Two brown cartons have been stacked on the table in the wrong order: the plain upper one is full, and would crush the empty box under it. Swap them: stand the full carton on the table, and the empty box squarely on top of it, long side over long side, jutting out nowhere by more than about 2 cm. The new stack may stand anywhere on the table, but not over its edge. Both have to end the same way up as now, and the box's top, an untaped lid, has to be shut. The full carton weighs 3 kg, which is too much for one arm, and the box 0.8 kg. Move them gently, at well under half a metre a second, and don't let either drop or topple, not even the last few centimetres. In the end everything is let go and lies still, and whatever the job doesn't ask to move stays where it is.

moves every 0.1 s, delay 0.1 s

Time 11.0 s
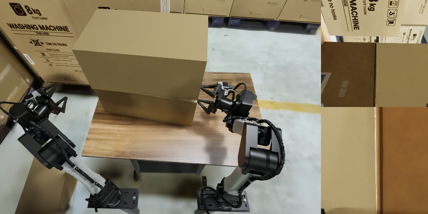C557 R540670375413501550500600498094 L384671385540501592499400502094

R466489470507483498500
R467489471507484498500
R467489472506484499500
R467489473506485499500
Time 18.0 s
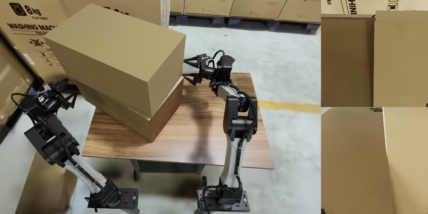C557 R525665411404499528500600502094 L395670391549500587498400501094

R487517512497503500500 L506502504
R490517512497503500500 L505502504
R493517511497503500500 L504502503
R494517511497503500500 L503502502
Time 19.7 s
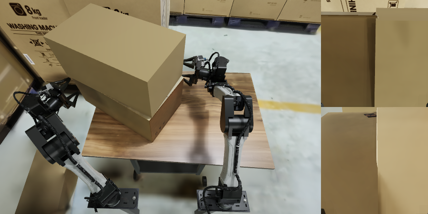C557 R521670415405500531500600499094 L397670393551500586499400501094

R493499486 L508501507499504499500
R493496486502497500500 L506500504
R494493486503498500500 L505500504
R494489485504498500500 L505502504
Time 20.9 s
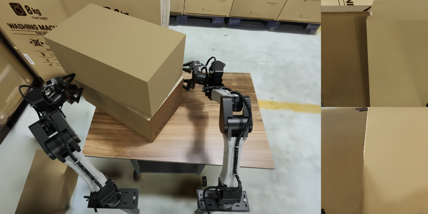C557 R518675411404502529500600493094 L401669397556499583500400500094

R496479487507499500500 L500504504
R495479487507498500500 L500504504498498498500
R495479487507498500500 L500504504498498498500
R495479487507497500500 L500504504498498498500
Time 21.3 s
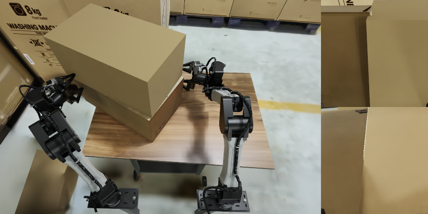C557 R518675411405502531500600493094 L401669397556499583500400500094

R495479487507497500500 L500504504
R495480488507496500500 L500504504
R495480488507495500500 L500504503
R494481488507494500500 L500504503
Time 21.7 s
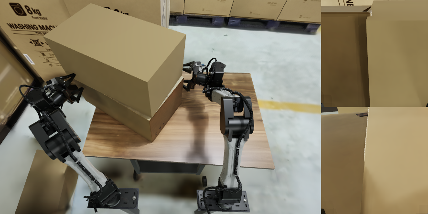C557 R518675411406503533500600493094 L402669397555499583500400500094

R494482489507494500500 L500504503
R494482489507494500500 L500504503
R494483489507494500500 L500504503
R494483489507494500500 L500504503
R493487486506493501500 L502504503498500499500
R492490483504491501500 L505503503
R490494480503489501500 L508503503499501499500
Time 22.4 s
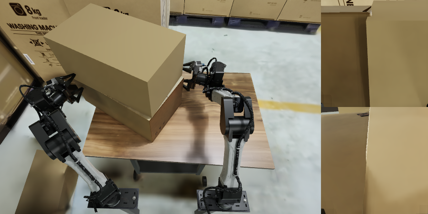C557 R518674411406502534500600494094 L402669398555500583500400500094

R489498476501487501500 L512503503499502499500
R487501474500486500500 L514503504499503499500
R486505471499484500500 L517502503499504500500
R485507471498483500500 L519502503499505500500
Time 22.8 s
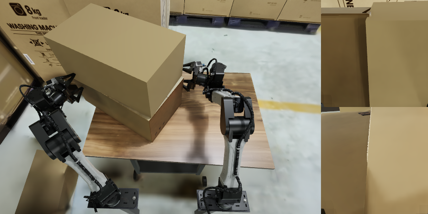C557 R519674410406501534500600495094 L401669398555499584500400499094

R484510469497482500500 L521502503499506500500
R483507467498481500500 L522505509498507499500
R481505465498481500500 L522509515497508498500
R480503459499479500500 L526509520497509499500
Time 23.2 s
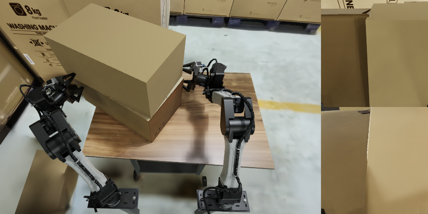C557 R518674409406501533500600495094 L401669399554499584500400499094

R478500455499478501500 L530509522497509499500
R481500453500479501500 L533509519497510498500
R484501452500480500500 L535509518497511498500
R486501452500482500500 L537509517497512498500
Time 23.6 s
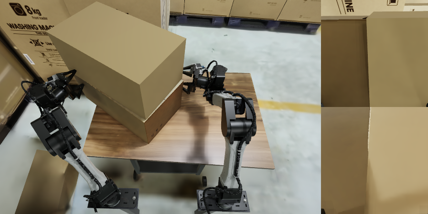C557 R518673404405501530499600496094 L401669404554500584500400499094

R488502452500482500500 L539509516497514499500
R489502452500483500500 L541509515497515499500
R490503451500483500500 L542509515497516499500
R489503450500482500500 L543509514497516499500
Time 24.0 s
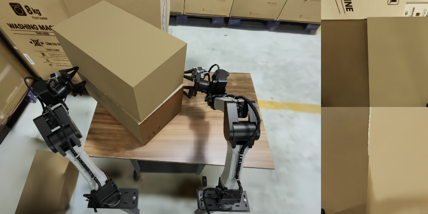C557 R519673397405500530499600497094 L403670409556500583500400500094

R489504450500482500500 L544509514497516499500
R489504450500482500500 L545509514497516498500
R488504449500482500500 L546509514496516498500
R488504449500482499500 L547509514496517498500
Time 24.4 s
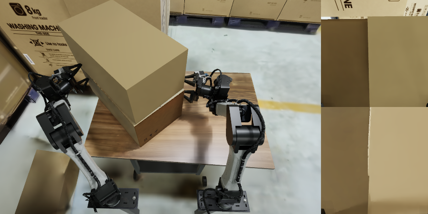C557 R520673390405500530499600498094 L406670414559500581500400500094

R487505451500482499500 L548509513496517498500
R487505457499482499500 L546509509497517499500
R486505461499482500500 L545509507497516499500
R486506463500483500500 L545509505497516499500
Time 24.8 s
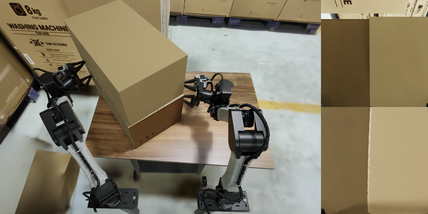C557 R520672383404500529500600499094 L408670418562500579500400500094

R487506463499483500500 L545509505497515499500
R486506464499483499500 L544509505497515499500
R486507465498483499500 L544509504497515499500
R486507465498484499500 L545509504497516499500
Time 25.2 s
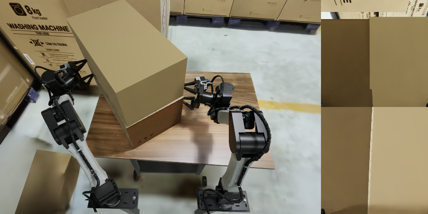C557 R520672380404499528499600501094 L410670421563500578500400501094

R485508465498484499500 L545509504497516499500
R486508467498484499500 L544509503497516499500
R485508471498484499500 L542510500497515499500
R486509474498484499500 L541509498497515499500
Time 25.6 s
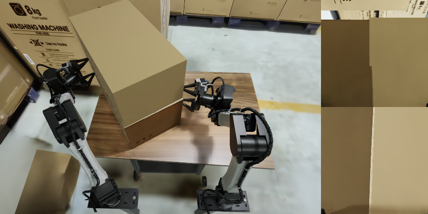C557 R520672377404499528499600501094 L411670423564500577500400501094

R486509475498485499500 L540510497497514499500
R486509475497485499500 L540509497497514499500
R486509475497485499500 L540510497497514499500
R486509476497485499500 L540510497497514499500
R486509476497485499500 L540510497497514499500
R486509476497485499500 L540510497497514499500
R486511474495484499500 L542506496498515499500
R486512473494484500500 L544502495499516500500
R486514472492483500500 L546499494500518500500
R486516470490483500500 L547495493501518501500
R484516467490483499500 L550496494501520501500
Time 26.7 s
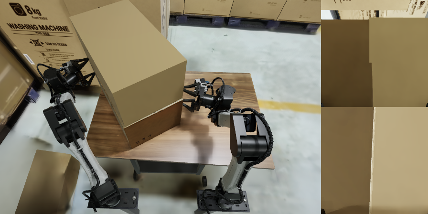C557 R519672376404499527499600502094 L412670423564501577500400501094

R483516463490484499500 L553497496501522501500
R480517458489484499500 L558497498501524501500
R478517456489485499500 L562498498501526501500
R476518456489485499500 L563498498501527500500
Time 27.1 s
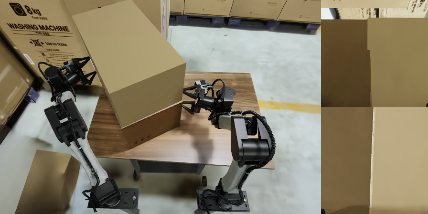C557 R519672372404499528500600501094 L414669425566500575500400501094

R475519457488486499500 L565499497500528500500
R476521459486486499500 L566500496500528500500
R477522462485487499500 L567501496499528500500
R479522464485487499500 L568502496498528500500
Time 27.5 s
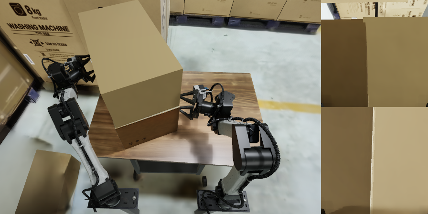C557 R516671365404500527501600502094 L417668428570500572500400499094

R479522465484488499500 L569502496498528499500
R480522466484488499500 L569503495498527499500
R480522466484488500500 L569503494498527499500
R481523471484488500500 L565504490497526499500
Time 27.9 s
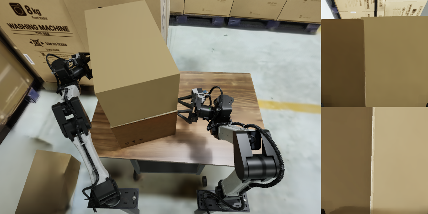C557 R514671360403501526502600501094 L421668432573499568500400499094

R482522473484488500500 L564504490497526499500
R482522475484488499500 L563504489497525500500
R482522475484489499500 L563504489497526500500
R483522476484489499500 L561504488497525500500
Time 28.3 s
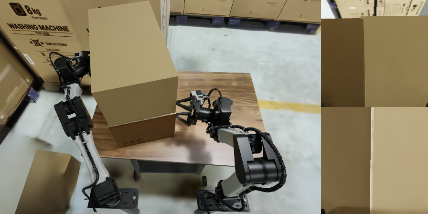C557 R513671357403501525502600501094 L424668434576499565500400499094

R484522477484489499500 L562505488498525499500
R484522478484489499500 L562505487498525499500
R484522478485489499500 L563505488498525499500
R485522479485490499500 L562505487498524500500
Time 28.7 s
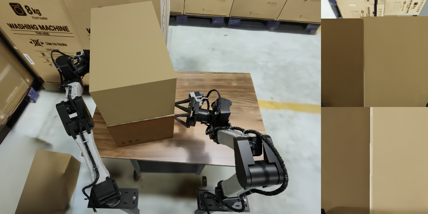C557 R512671355403502524502600500094 L426667435577499564499400500094

R486522480485490499500 L560505486498524500500
R487522482485490499500 L559505485498523500500
R488522483485490499500 L558506484498523500500
R488522484485490499500 L557506484498523500500
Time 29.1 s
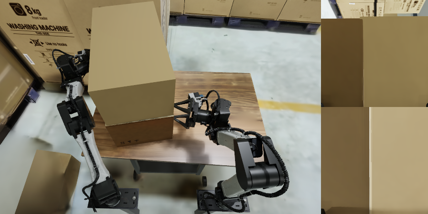C557 R511672354403502523502600500094 L427667436578499563499400500094

R488522484485491499500 L557506484498523500500
R488522484485491499500 L557506484498523500500
R488522484485490499500 L557506484498523500500
R488522484485491499500 L557506484498523500500
R493520491487494499500 L542504486498518500500
R497519497488498499500 L527503488499514500500
R499518500488499499500 L522503489499512500500
R502517505489502499500 L511502490500509500500
R505516510490505499500 L500501492500506501500
R508515510490505500460 L495501491500506501460
R512515511490504500460 L490501490500506501460
R512511508492503500460 L486499489501506501460
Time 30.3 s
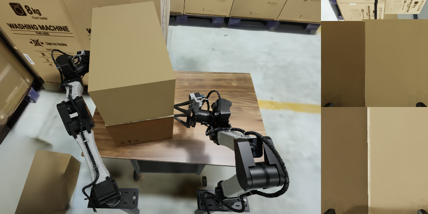C557 R512672354403502524502600499065 L426668436578500563499400500065

R515508507494502500460 L479499490501504500460
R512515513497498499460 L479496487505502504460
R510522520499495498475 L479491484508500507473
R505534528500492498492 L481483480514499512491
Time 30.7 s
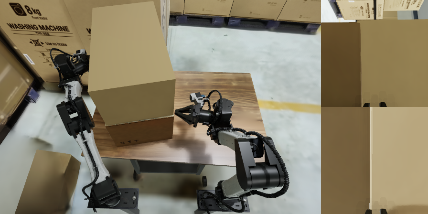C557 R513672354402502521502600501004 L424667436579499562501400498005

R504543532499491498500 L484477476517499515500
R501540525498493498500 L487468472520499518500
R498530518499495499500 L487456469523499520500
R499521512497498499500 L488450467525499522500
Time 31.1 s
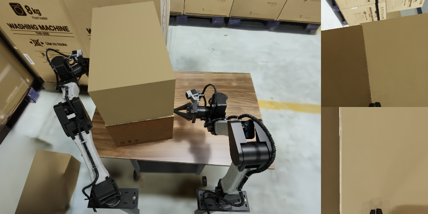C557 R512679360401503511504600508000 L421667433577501564512402487000

R502519511494500500500 L488453467525498522500
R503518510493501500500 L489459466524499521500
R503518510492501500500 L490465466522499521500
R503518510490502499500 L491468466522499521500
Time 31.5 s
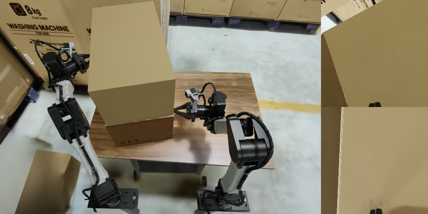C557 R512679361400502509503599512000 L419656428575501566531411466000

R503518510490502499500 L492467464522499521500
R503517509490502499500 L494466463522499521500
R503514507492502500500 L495465463522499521500
R502509504495502500500 L497466462522500521500
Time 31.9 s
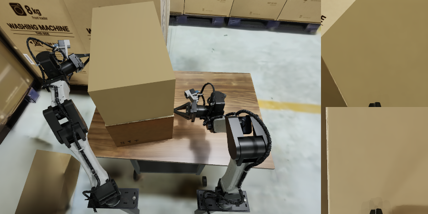C557 R512682362400503509504600507000 L418650421574502568547426451000

R501503503497501500500 L498468462522500522500
R501499502 L499470462521500522500
R501498502 L500471461521500521500
R501499501 L503472461520500521500
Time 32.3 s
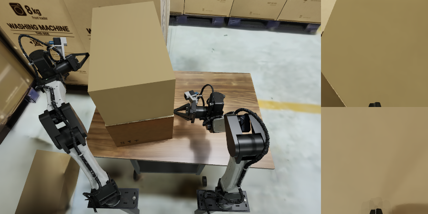C557 R512684362400503509504600504000 L418643415572503569561448440000

L504473461520500521500
L507473461520499521500
L508473461520499521500
L511474466517499519500
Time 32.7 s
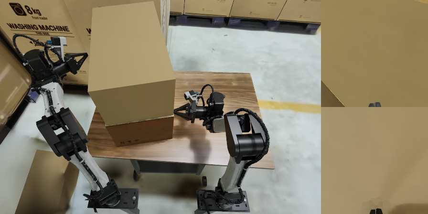C557 R512684362400503509504600503000 L421637407571504570568473432000

L511476471514499516500
L510481475511499512500
L507489479507500507500
L507491484504500504500
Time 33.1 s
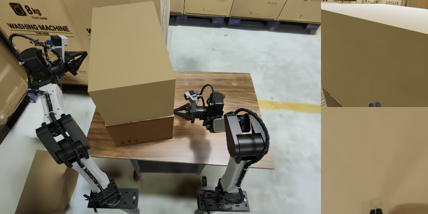C557 R512684362400503509504600503000 L423631402569505572572494431000

L509490486502501503500
L511487487502501502500
L512485486
L512482485503501502500
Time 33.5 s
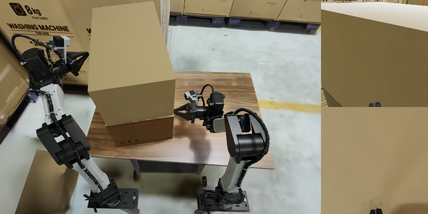C557 R512684362400503509504600503000 L425631402569505572573495431000

L512480484503501501500
L510482484
L507484484
L504487484
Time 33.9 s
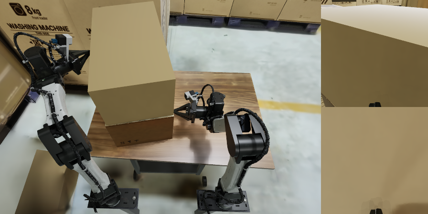C557 R512684362400503509504600503000 L427629402569505572573497431000

L503488485
L504488485
L504488485
L503489486
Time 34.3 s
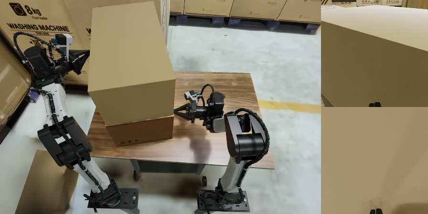C557 R512684362400503509504600503000 L428628401569505573573497431000

L501493491
L500500495
L499504499
L498504499
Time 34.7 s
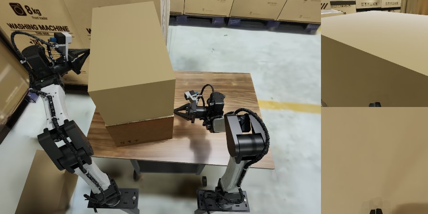C557 R512684362400503509504600503000 L429625399569504573573499431000

L498501499
L498502500
L499502501
L499502501
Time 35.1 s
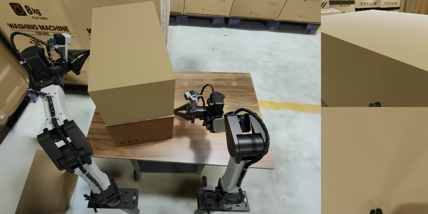C557 R512684362400503509504600503000 L429626398569504572572498431000

L499502501
L499502502
L499501502
L499501502
L499501502
L499501502
L499501502
L499501502
L499501501
L499501501
hold
R499499500 L505501502
R499498499501500500500 L509501503
R499498499 L509501503
R496499498 L510501503
R494500498 L512501503
R492501498 L512501503
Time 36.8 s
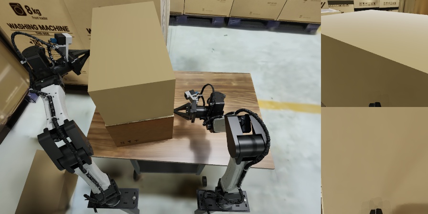C557 R512683362400503509504600504000 L430626398570504571571498430000

R492501498 L511500502
R491501497 L510498502
R490502496 L510498501
R489502496 L510497500
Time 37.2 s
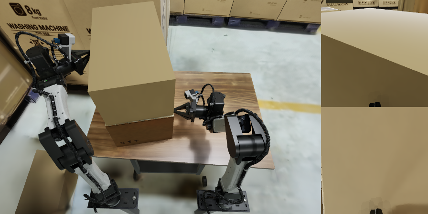C557 R511683363401503510504600505000 L432627399570505571571497430000

R490503496 L510496500
R491503496 L510495499
R491503496 L510494499
R490504495 L511494498
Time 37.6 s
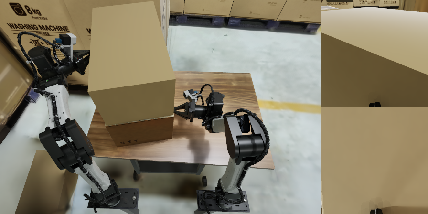C557 R510683363401503510504600505000 L433628400570505572572496430000

R489504495 L512493498
R489504495 L512493497
R490504495 L512492497
R490504495 L512492497
